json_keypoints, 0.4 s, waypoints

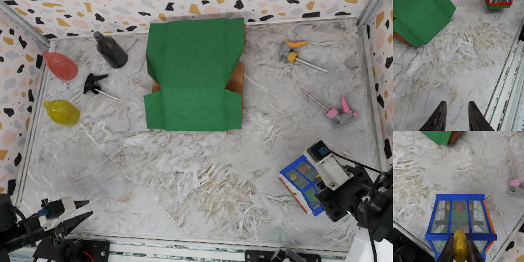R 213 -369 211, 40 28 -87, 60 -80 1, 16. L 130 187 188, 41 -68 -61, -86 -51 0, 26. Camera 146 -210 844, 27 18 -95, 4 -98 -17
{"right": {"points": [165.3, -402.8, 315.7, 202.4, -354.5, 210.8, 223.8, -383.4, 211.2]}, "left": {"points": [81.3, 268.6, 261.0, 110.4, 175.3, 187.6, 150.2, 199.1, 187.7]}}

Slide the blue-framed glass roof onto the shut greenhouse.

{"right": {"points": [163.6, -454.6, 324.1, 217.2, -416.2, 223.4, 227.2, -433.5, 224.1]}, "left": {"points": [81.3, 268.6, 260.8, 110.2, 175.2, 187.4, 150.3, 199.2, 187.5]}}
